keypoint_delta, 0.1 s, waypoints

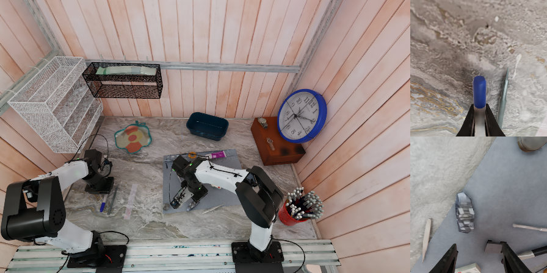R -15 799 326, -3 100 3, -68 -5 73, 54. L -416 828 345, -1 100 4, 100 1 2, 12. Camera 853, 3 77 64, 100 -4 0

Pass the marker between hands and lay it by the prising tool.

R504500493511495494515505486 L499508496491500486515501486
